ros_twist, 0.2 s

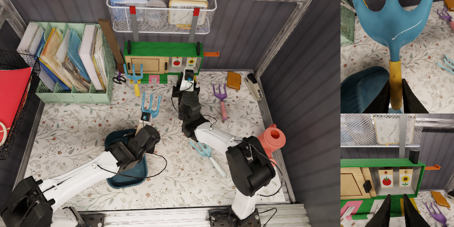R 526 -119 255, 100 -6 2, -6 -100 -1, 23. L 314 45 136, 65 -15 -74, -23 -97 -1, 23. Camera 12 -1 908, 46 -7 -89, -4 -100 5

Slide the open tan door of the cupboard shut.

right_twist: {linear: {x: -0.001, y: 0.137, z: -0.017}, angular: {x: 0.00, y: 0.01, z: 0.08}}
right_gripper: {position: 0.022}
left_twist: {linear: {x: 0.098, y: 0.082, z: 0.021}, angular: {x: -0.11, y: -0.57, z: -0.06}}
left_gripper: {position: 0.000}
